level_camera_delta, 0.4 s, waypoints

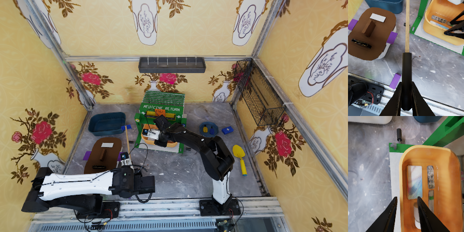R -92 791 473, -41 86 30, 18 -25 95, 40. L -194 724 245, -17 81 56, 95 0 30, 18. Camera 895, 1 77 64, 100 -1 0

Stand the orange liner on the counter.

R504518493497499496501 L500500500500500500482
